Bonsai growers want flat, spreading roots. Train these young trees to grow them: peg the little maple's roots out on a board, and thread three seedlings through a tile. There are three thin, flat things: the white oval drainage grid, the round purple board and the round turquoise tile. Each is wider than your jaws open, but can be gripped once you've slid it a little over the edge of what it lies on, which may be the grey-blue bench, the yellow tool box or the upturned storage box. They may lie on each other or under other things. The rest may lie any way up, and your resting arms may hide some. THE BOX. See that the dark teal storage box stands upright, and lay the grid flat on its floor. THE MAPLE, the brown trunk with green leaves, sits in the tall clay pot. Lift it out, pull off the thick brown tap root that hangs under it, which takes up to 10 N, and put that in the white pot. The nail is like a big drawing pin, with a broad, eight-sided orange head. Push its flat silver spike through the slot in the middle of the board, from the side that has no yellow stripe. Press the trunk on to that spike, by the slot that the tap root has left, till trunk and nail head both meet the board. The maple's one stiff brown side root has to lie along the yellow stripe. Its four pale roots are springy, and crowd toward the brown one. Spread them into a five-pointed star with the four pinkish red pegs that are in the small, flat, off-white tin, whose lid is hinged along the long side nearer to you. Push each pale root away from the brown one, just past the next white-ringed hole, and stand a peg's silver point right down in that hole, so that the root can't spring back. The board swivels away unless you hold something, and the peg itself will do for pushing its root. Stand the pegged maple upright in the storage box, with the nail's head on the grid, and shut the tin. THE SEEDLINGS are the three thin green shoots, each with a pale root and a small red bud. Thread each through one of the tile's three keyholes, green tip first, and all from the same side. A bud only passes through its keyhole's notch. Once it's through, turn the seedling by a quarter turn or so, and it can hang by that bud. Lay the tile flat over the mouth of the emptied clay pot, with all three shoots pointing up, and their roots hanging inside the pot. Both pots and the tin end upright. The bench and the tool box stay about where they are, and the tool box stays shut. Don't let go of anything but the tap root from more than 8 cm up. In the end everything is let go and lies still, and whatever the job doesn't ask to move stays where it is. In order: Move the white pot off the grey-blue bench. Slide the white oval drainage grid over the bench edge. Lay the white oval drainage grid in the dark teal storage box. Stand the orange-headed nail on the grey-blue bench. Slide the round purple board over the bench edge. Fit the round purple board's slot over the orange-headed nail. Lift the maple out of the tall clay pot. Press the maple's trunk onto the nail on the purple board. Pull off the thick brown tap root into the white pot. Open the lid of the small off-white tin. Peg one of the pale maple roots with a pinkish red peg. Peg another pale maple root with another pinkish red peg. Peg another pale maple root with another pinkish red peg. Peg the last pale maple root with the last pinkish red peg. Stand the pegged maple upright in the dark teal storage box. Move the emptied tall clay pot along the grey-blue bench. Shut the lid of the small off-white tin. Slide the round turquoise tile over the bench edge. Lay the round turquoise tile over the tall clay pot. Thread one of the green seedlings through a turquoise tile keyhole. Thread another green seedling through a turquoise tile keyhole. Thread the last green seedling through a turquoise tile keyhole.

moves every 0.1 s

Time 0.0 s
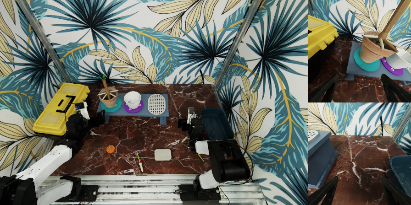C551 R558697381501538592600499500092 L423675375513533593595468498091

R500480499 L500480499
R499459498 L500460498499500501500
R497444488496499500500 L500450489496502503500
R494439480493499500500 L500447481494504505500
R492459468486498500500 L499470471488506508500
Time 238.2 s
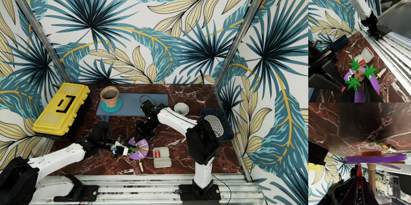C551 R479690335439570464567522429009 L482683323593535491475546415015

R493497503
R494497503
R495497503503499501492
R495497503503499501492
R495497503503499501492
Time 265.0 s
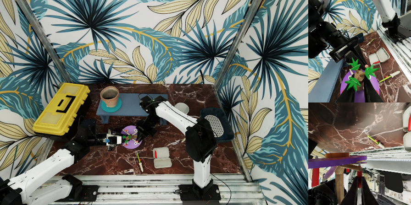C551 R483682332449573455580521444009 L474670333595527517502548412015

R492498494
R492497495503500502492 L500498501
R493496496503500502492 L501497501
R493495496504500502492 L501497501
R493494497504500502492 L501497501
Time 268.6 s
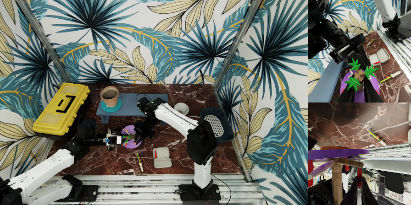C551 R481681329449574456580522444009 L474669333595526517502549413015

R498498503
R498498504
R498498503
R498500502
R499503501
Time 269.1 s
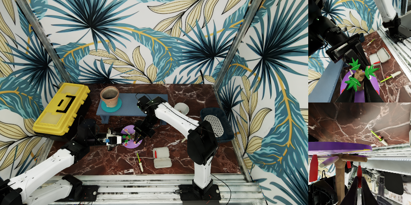C551 R481679330448574457580524445009 L474669333595526517502549413015

R500504500
R500504500
R500504500
R500503500
R500502500
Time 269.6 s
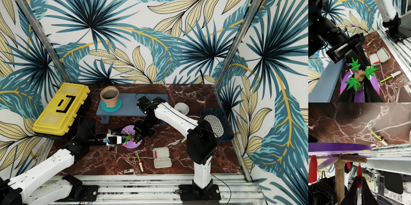C551 R481680330448573456580524445009 L474669333595527518502549413015

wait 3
R500502500501499501492
R500503500501499502492
R500504499501498503492
R500506499501498504492
R500507500501498504492
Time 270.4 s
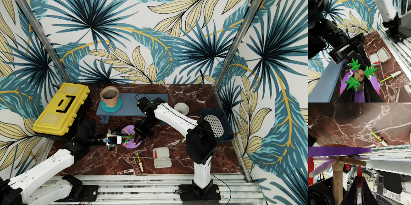C551 R481681329448573455581525447009 L474669333595526518503549413015

R499506500501498505492
R498504501502498505492
R498505500502498506492
R499503500501499505492
R499501500501499504492
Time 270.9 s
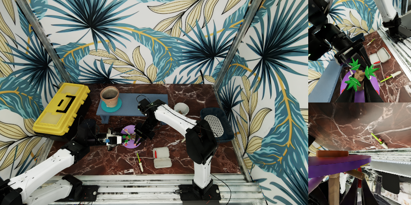C551 R481684329447572455581527448009 L474669333595526518503549413015

R499498501501500503492
R499498501501500503492
R499497500
R499497500
R500498500
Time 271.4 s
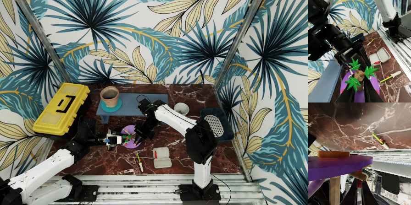C551 R481684330446571455581529449009 L474669333595526518503549413015

R500498499
R500497500
R500496500
R500496499
R500496499
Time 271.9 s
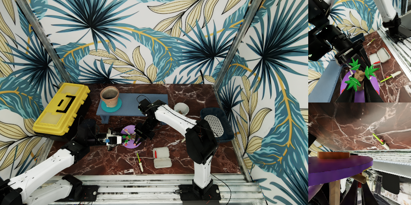C551 R480684330445571455580529448009 L474669333595526517502549413015

R500497499
R500498500
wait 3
R500502500
R500503501
R500504502
R500506502
R500506502
R500506502
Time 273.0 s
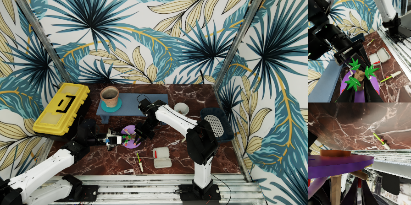C551 R480684330445571456580531449009 L474669333595526517502549413015

R500505502
R500505502
R500504502
R500504502
R500504502
R500504501
R500504501
R499504500
R499504500
R500504501
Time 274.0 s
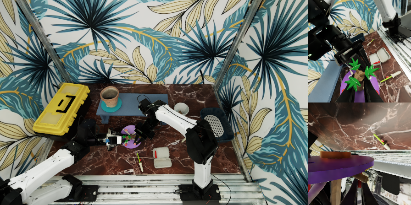C551 R480684330445570455580531449009 L474669333595526517502549413015

R500502501
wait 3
R500501501
R500503502
R500505503
R500506504
R500507504
R500507504
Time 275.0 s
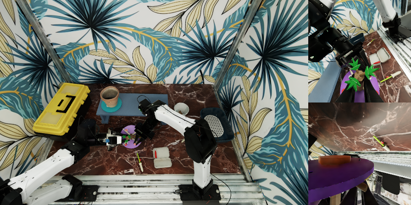C551 R480686331445570455580530448009 L474669333595526517502549413015

R500506503
R500504503
R501503502
R501503502
R501503501
R501503502
R501502501
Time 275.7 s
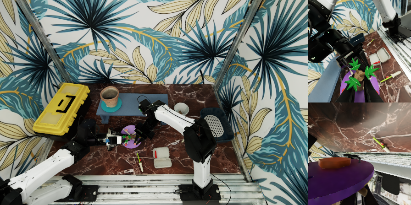C551 R480687331445570455580530449009 L474669333595526517502549413015

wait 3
R500497498
R499493496
R499490495
R499487493
R500485492
R500482491
R501479490
R501477488
R500474486
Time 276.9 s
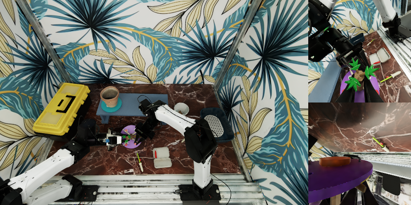C551 R481686331445571456580530448009 L474669333595526517502549413015

R500474486
R502475491
R505477496
R506477499
R504480498
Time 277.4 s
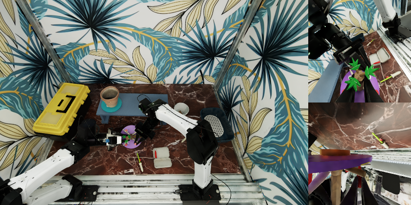C551 R481683330446571455580529448009 L474669333595526517502549413015

R505482499
R505483500
R506482503
R506482504
R505485503 L499503500
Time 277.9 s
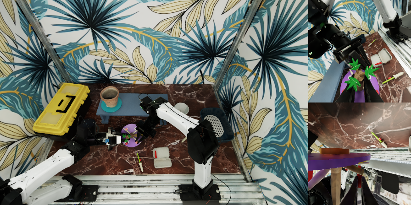C551 R483681331446571455581530449009 L475668334595524518503552414015

R504487502 L499505499
R503489501 L499506498497500502490
R502489502 L499506498497500502490
R502489502 L499506498497500501490
R502489503 L499506498497500501490
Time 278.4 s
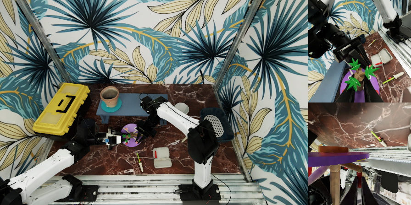C551 R483680330446570454581529449009 L475668334595524518503552414015

R502491503 L499506498497500501490
R501494503 L499505498
R500498498
R498499493 L501494501504501498490
R498499494 L502493502504501498490
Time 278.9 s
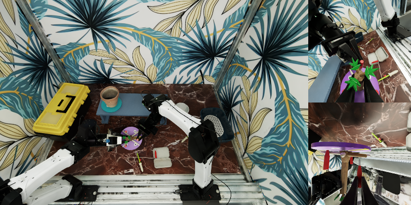C551 R484678333444571456580530448009 L474671332594528516502546411015

R499499495 L502493502504500498490
R499499495 L501493503504500498490
R499499496 L501494502504500498490
R500499497 L501496502503500499490
R500499498 L500498501
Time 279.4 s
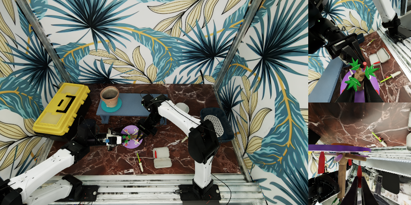C551 R484678332445571456580530448009 L474669333595526517502549413015

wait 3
R500502501
R500505503500500499492
R500508505
R500510506
R500510506
R500510506
R500510506
R500510506
R499511503
R498511500
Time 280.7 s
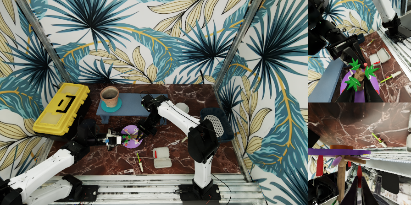C551 R484679332445571456580530449009 L474669333595526517502550413015

R497509497
R496507496
R495505496
R493502495
R493500495
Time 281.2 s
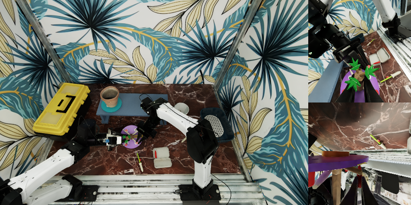C551 R483683331446571455581529449009 L474669333595526517502549413015

R493498495
R493497496
R493496497
R495495498 L501498501
R496495499 L501498501
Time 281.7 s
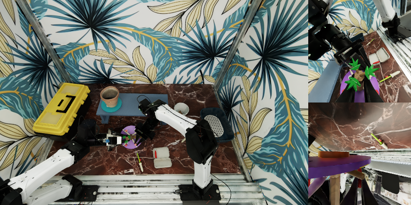C551 R481684329447571454581528448009 L474670333595527517502549413015

R497494499 L501498501
R498494499 L501498501
R498494499 L501498501
R498494499 L500498501
R498494499 L501498501
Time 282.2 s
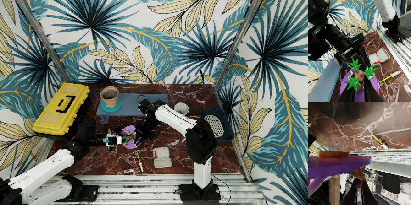C551 R481684329446571455581528448009 L474670333595526517502549413015

R499494500
R500496500
R500498500
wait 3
R500501501
R500502502
R500503502
R500504503
R500506504
R500507505
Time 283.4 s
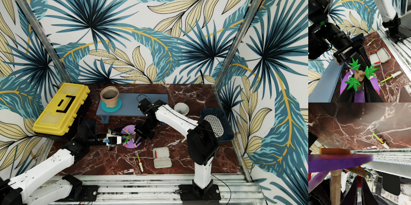C551 R481683329445571456580530448009 L474669333595526517502550413015

R500507504
R500507503
R500507503
R501507503
R501507503
R500506502
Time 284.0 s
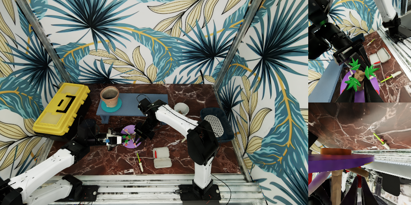C551 R480683330445571457580531449009 L474669333595526517502549413015

R500506501
R500505501
R500504501
hold
hold
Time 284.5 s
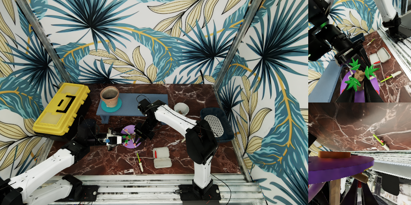C551 R480685330446571456581530449009 L474670333595526517502549413015

hold
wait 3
R500501501
R501503503
R501505504
R501506504
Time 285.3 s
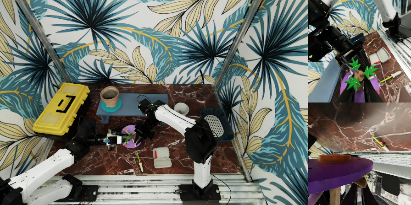C551 R481686331446571456581529449009 L474669333595526518502549413015

R500506504
R500506503
R500504502
R501502501
hold
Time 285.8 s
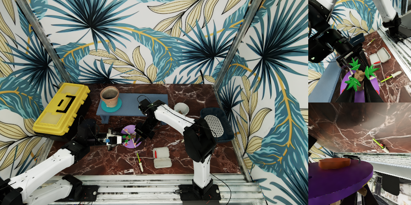C551 R481687332445571455581530449009 L474669333595526518502549413015

hold
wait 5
R500501500500500499514
R500501501501500499508
R501501501501500499505
R500500500
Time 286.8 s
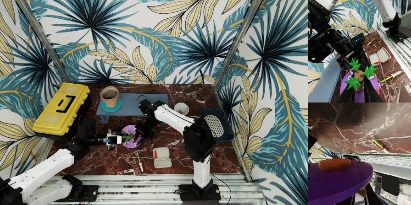C551 R481688332446571456581530449017 L474669333595526518502549413015

hold
hold
hold
R503494501
R506489503499500501500
R511481508
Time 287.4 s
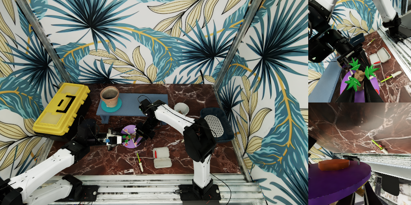C551 R482687332446572456581529449017 L474669333595526518502549413015

R515474511
R516470507506497498500 L497507491500504503490
R517472499510494495500 L494514484501508507490
R518479492515492491500 L495514484500507507490
R519480490519492489500 L496513490499505505490
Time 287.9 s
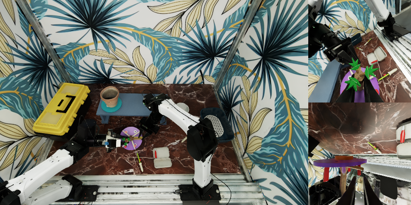C551 R488682336451578461584529453017 L474670330595529513496551414015

R518482489523491489500 L497511495498502503490
R519487490525491489500 L498508497498501502490
R521497492525491488500 L498508498498501502490
R520504495525492487500 L498508498497500502490
R518509499526492488500 L498507498497500502490
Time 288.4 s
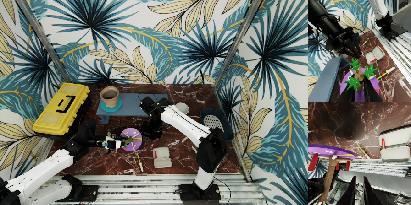C551 R495681331468592478592525471017 L474671329595530511494551414015

R516511501527492489500 L498505499
R516514503528492490500 L499504500
R515515506528492490500 L499502500
R513519508529492491500
R511522509530492491500
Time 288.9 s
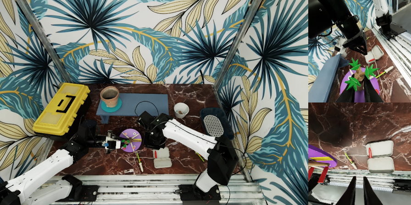C551 R502692327486599501598514489017 L473673329594532511493550413015

R510525509530492492500
R508524511529493493500
R503512515523496497500
R499508516521497499500
R496505516519497501500
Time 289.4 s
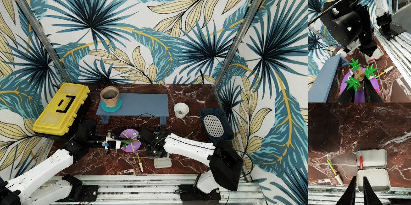C551 R508704326497598522600503500017 L473673329594532511493550413015

R498508511517497500500
R497503510514498501500
R496500510512498502500
R495498510511499502500
R496499508510499501500
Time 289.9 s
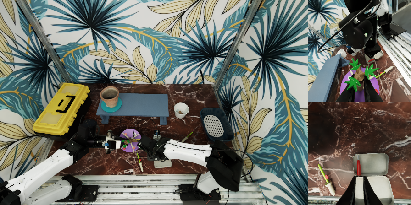C551 R509709327499595531600500503017 L473673329594532511493549413015

R496499507509499501500
R497500507509499501500
R498502506508499501500
R498501506508499501500
R496498506507499501500
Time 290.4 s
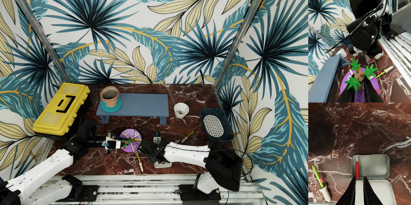C551 R510712327499593536600499504017 L473673329594532511493549413015

R495495506506499501500
R495494506505499501500
R496495505505500501500
R497495505504500501500
R497495504504500501500
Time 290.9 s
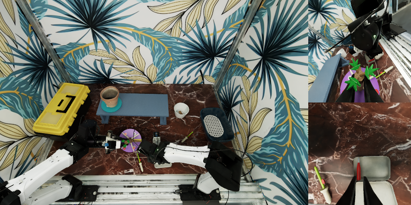C551 R509712328499592539600499505017 L473673329594532511493549413015

R498496503
R499497502
R499498501
hold
hold
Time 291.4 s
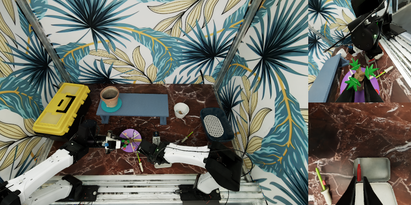C551 R509711328498591541600499505017 L473673329594532511493549413015

hold
R501504499
R502509498500499501500
R503512497
R501509498
R498507500
